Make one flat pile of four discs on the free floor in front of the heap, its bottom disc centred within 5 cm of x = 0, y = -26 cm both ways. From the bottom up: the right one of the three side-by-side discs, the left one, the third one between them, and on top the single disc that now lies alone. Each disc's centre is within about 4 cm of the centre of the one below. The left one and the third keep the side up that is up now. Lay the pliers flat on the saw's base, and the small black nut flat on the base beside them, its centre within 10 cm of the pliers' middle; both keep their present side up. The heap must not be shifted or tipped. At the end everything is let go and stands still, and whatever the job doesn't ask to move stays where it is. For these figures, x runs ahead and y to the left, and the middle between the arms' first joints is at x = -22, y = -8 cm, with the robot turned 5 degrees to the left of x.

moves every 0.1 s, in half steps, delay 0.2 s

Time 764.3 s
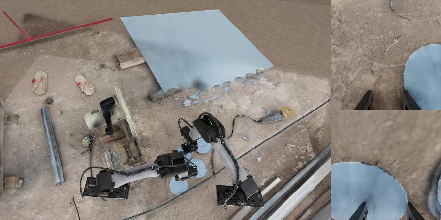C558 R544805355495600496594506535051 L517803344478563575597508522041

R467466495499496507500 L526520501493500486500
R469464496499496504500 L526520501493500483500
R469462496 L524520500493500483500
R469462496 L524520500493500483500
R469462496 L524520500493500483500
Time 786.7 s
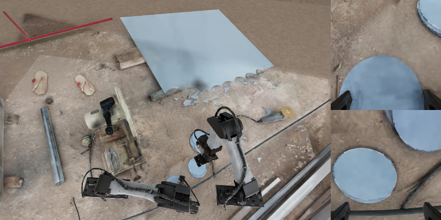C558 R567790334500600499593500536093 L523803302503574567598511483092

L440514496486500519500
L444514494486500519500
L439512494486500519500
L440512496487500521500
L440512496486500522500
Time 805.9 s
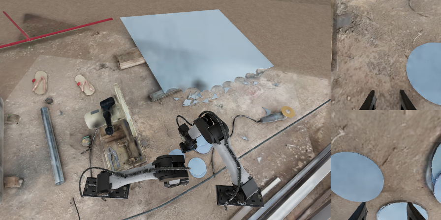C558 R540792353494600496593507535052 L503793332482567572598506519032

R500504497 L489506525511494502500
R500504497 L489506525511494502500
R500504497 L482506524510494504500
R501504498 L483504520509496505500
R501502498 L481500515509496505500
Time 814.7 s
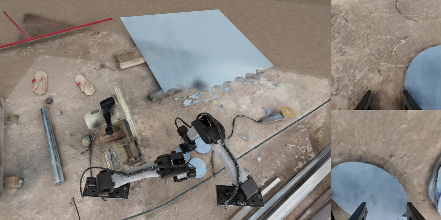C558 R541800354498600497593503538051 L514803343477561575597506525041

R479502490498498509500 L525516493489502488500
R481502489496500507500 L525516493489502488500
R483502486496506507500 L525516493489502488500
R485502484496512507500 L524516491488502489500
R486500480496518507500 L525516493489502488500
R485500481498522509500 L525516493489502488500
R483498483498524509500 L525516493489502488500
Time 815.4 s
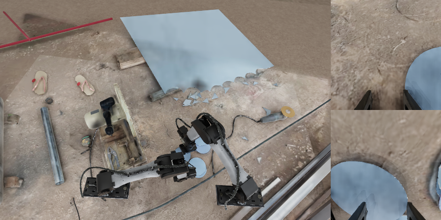C558 R541800353498600496594503534051 L514803343477561575597506525041

R483498486501524508500 L525516493489502488500
R482498487501524508500 L526516491489502488500
R482498487501524508500 L526516491489502488500
R481498491501524508500 L526516491489502488500
R480498493502526510500 L528516492489502488500
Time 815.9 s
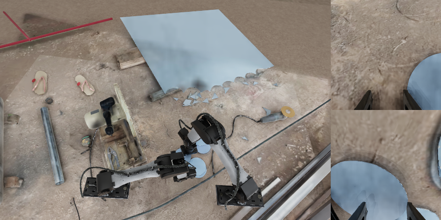C558 R543800349499600496598502520051 L514803343477561575597507525041

R480498496504526511500 L528516492489502488500
R477496499505526510500 L528516492489502488500
R478496504505526510500 L528516492489502488500
R476494509506528511500 L529516491489502488500
R475494513509526511500 L531516492489502485500
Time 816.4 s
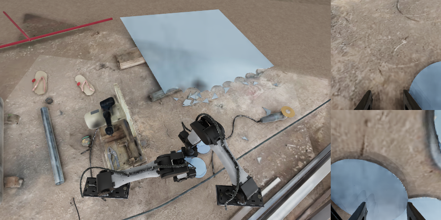C558 R543800345499600495600501505051 L514803343476561575597507525041

R477492514509524511500 L532516491489502485500
R482494521509518511500 L538514493489502485506
R485494527511512509500 L542514494490502484506
R492496530511508509500 L548514494489502482508
R498498530510506506500 L554514496492502479506
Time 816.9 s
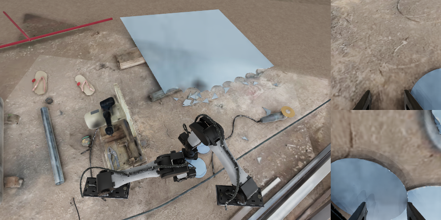C558 R543800342499600494600500493051 L514803343476561576597508525044

R504500532512504508500 L558514498490502478509
R515502532512504505500 L552516495490502478506
R526506525510504501500 L541518493490504484500
R530508524510504498500 L538518490490504484500
R536508523511504494500 L529522488488504487500
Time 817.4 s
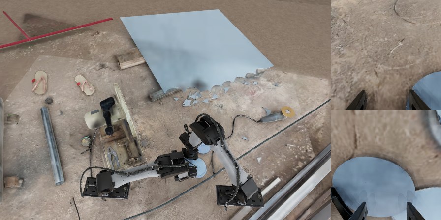C558 R542800342494600495599505491051 L516803344476561576597506525055

R541508520509504489500 L522524487488502489500
R546502517508502485500 L521522489488504489500
R555494516507502482500 L522522490488508489500
R559484512509498484500 L520520496489516491476
R562474509512492486500 L515516498489524491476
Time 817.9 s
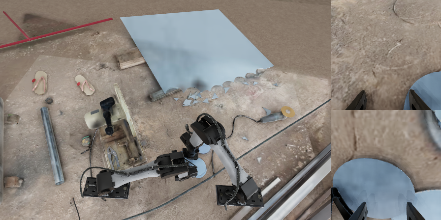C558 R543800342493600496599507491051 L516803344477561576597505525056

R560470507515488486500 L507514498489532498487
R557470507516486488500 L500508500489534501500
R560462504521478489500 L502508507489544506500
R567450500523474489500 L501510511491552508500
R571442498525470490500 L504510517492558509500
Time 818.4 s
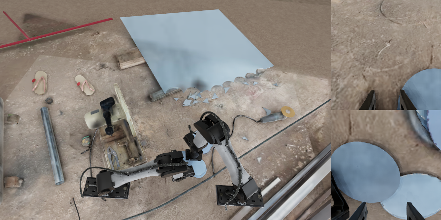C558 R548794339493600498600507498051 L518803345492561579599498512032

R567440503529468491500 L507508519492560509500
R553462515525476490500 L515506513495546506500
R553474512525476490500 L521506510496550505500
R556484509525474490500 L522508506496552505500
R556488506521480489500 L517508502497544503500
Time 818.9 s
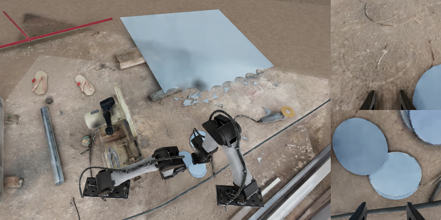C558 R555782333491599504598508517051 L516804349509563577599502486032

R556494506521480489500 L514508502497542503500
R548500515522480490500 L510512501496540505500
R549500514524480491500 L507512501496538505500
R542502516519488490500 L505512497495530503500
R541504514516490490500 L504514493495528503500
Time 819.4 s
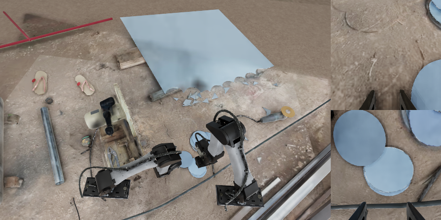C558 R560780329488599510594508532051 L517804353525563573594503465032

R537504516516490490500 L501516490495526506500
R543506506515490489500 L501516490495526506500
R547508498512490489500 L498518490495526506500
R548510494511490488500 L495520490495526506500
R542512497509492489500 L494520489495522506500
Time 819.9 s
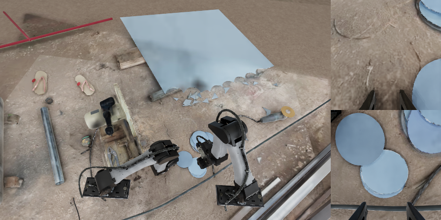C558 R562779330485598517591507541051 L518804354534564570589503454032

R538514499508496488500 L492520485493518508500
R534514501505500488500 L492520482493514508500
R534514501503504487500 L492520482493510508500
R534514498502504489500 L490520481493508508500
R535514496501506487500 L490520481492508506500
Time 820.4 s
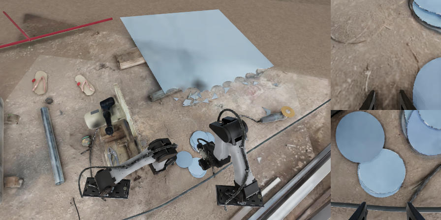C558 R563779329484597520588505547051 L519804355539563567585503448032

R531512495499504489500 L489520482493506508500
R523506498501504490500 L490520484493506505500
R513502501502502494500 L490520484495506506500
R506502500 L489518485495504506500
L490518484493504508500
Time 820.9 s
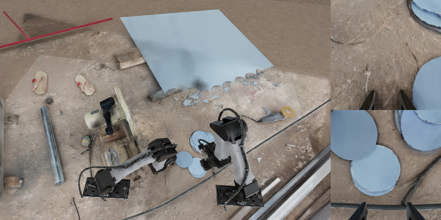C558 R567780329488597520589502545051 L519804355540563567585503447032

L489520485493502508500
L489520485493502508500
L489518485493502508500
L490518484493506508500
L492516479493508508500
L497520473491510508500
L501524466489510506500
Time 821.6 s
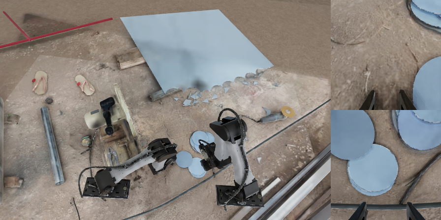C558 R567781329489597521589500545051 L519804355540563567584503446032

L512522462489510506500
L521520457490510505500
L528520453490510505500
L531520453490508505500
L528520456489506506500
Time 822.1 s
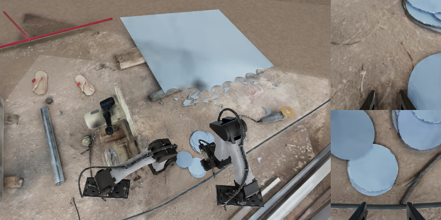C558 R567781329489597521589500545051 L521804354542563565583503444032

L528522456489504506500
L528522456489504506500
L531522455488504508500
L530522454488506508500
L530522454488506508500
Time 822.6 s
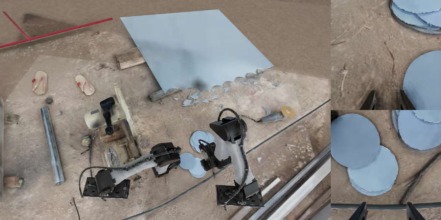C558 R567781329489597521589500545051 L526804350543562566582503443031

L530522454488506508500
L531522453486508509500
L528522453486508509500
L525522456486508509500
L519518460486510507500
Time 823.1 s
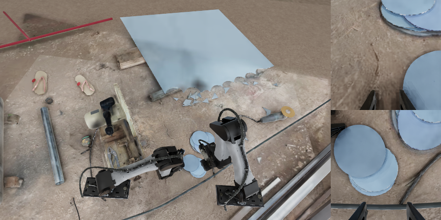C558 R567781329489597521589500545051 L531804346543561566583502444031

L515518465486512507500
L505512476489510506500
L500508484490508505500
L498506490492506503500
L500502494493506505500
L496500499496504505500
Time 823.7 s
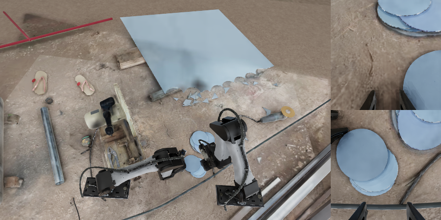C558 R567781329489597521589500545051 L533804345543561566583502444031

L493498502498500506500
L493496502
L492496503
L489494506
L489494506
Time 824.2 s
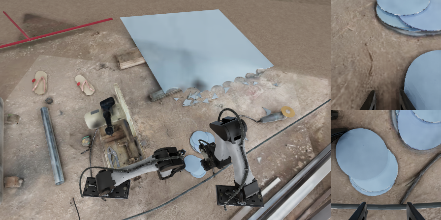C558 R567781329489597521589500545051 L533804345544562565582501443031

L492494506
L495494506
L495494506
L495494506
L493494508
L495494506
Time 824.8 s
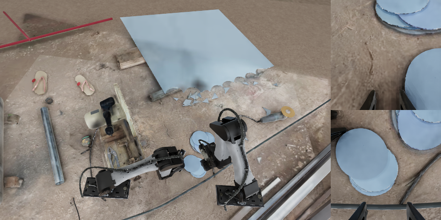C558 R567781329489597521589500545051 L532804345545562564581501442031

L498494506
L499494507
L500494506
L500496506
L500496506
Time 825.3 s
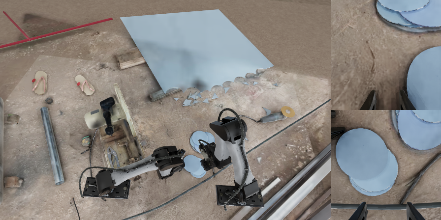C558 R567781329489597521589500545051 L531804345543564563581502442031

L500496506
L500496506
L499506504502496501500
L497518503498494506500
L500520494495498506500
L505524483492502506500
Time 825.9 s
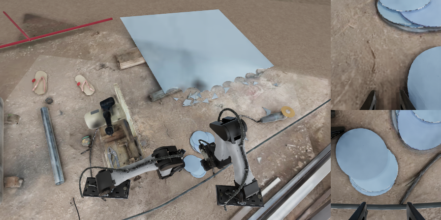C558 R567781329489597521589500545051 L531804345542564564582503443031

L512524471490506505500
L522522466492508503500
L527524460492508503500
L530524457492508503500
L535524451490510502500
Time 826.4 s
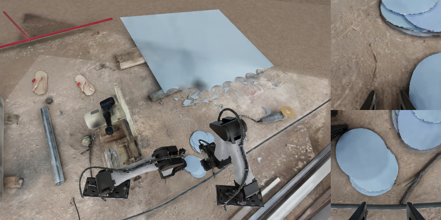C558 R567781329489597521589500545051 L532804347539564566584504446031

L536524449489510501500
L540524445486512501500
L540526442486514501500
L535526445486516501500
L535526445486516498500
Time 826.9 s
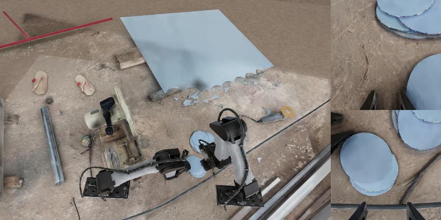C558 R567781329489597521589500545051 L536803345536563569586507449031

L533526447486516498500
L536526444484516497500
L535526445484518497500
L533526447484518497500
L533524447484518497500
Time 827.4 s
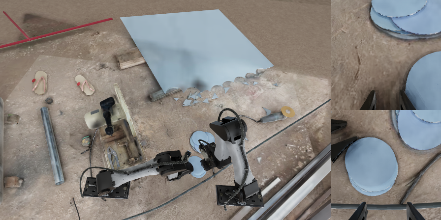C558 R567781329489597521589500545051 L539803343535563569586508449031

L535524448484518497500
L531524450486518495500
L528524453486518495500
L524524454486518495500
L524524454486518495500
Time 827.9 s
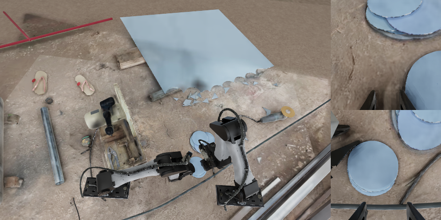C558 R567781329489597521589500545051 L541803342535563569586508449031

L524524454486518495500
L524524454486518495500
L524524454486518495500
L524524454486518495500
L524524454486518495500
L524524454486518495500
R514474493497500500510 L510514479494510498500
R526450485497500500510 L495502503500500500500
R522452487497498500505 L495502503
R521448489 L493494499
R521450482500494500500 L490482502
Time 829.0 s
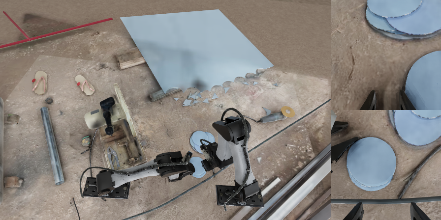C558 R570777328490597520590500543060 L541803342535563569586508449031

R517460486 L493462505
R512474486 L507442504500504494500
R502494489497494500500 L515422486498508490528
R497496497 L525402471496512483528
R497496500 L538396469496512478515
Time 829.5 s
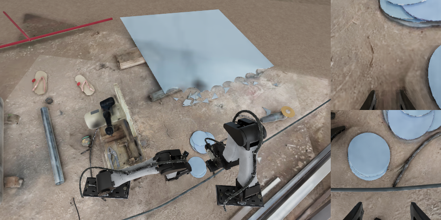C558 R574770325491597520590500543060 L531802342528568568585515450038

R497496500 L551396473498512472500
R497496500 L558402471498512469500
R497494503 L558410471498512469500
R499496504 L559416475499510467500
R500496503 L566430486501508466500
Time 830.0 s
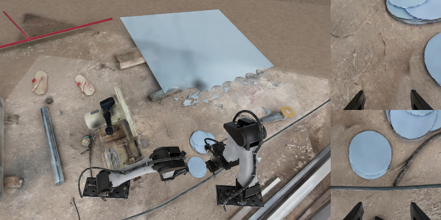C558 R573770325490598519589500545060 L524790337527572563582517446059

L564436487501506466500
L563438489501506466500
L560438486501506469500
L564436487501506466500
L569436488501506466500
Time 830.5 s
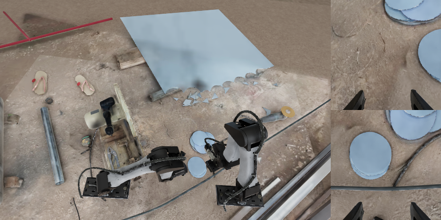C558 R573769325489597520589501545060 L523785334529573562581515444059

L566438488501506466500
L563438489502506467500
L565442490502504467500
L566448491502504467500
L568452495502504467500
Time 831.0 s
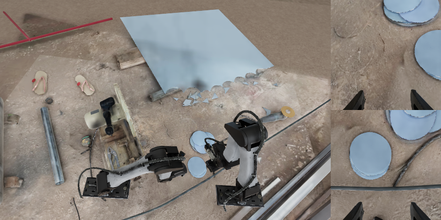C558 R573769325489597520589501545060 L522781333531573561581514443059

L565454496504504469500
L564454497502504470500
L564454497502504470500
L559458499501504472500
L547468501503502476500
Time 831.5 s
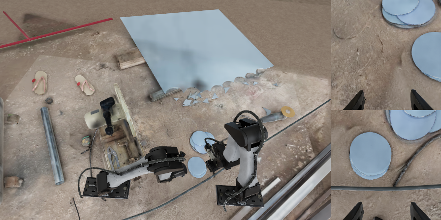C558 R573769325489597520589501545060 L524780332533572561581511442059

L531480501502500483500
L517490502501500490500
L507496501
hold
hold
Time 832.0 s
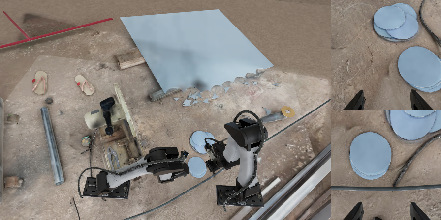C558 R573769325489597520589501545060 L531775332542568561581502441059

hold
L497502500
hold
hold
L496502502
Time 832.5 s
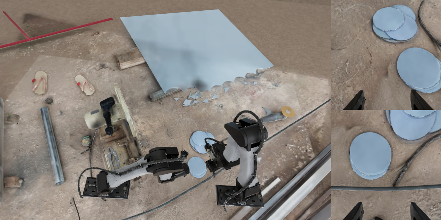C558 R573769325489597520589501545060 L531775332542567561581502441059

L497502500
hold
hold
hold
hold
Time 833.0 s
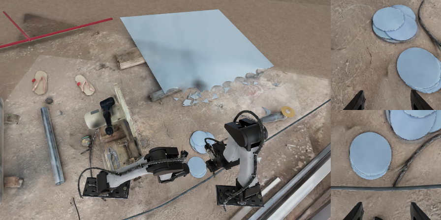C558 R573769325489597520589501545060 L531775332542567561581502441059

hold
hold
hold
hold
hold
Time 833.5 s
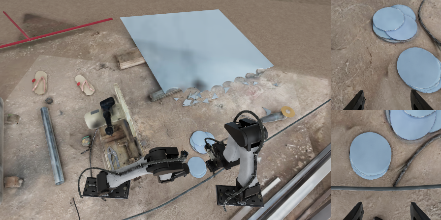C558 R573769325489597520589501545060 L531775332542567561581502441059

done
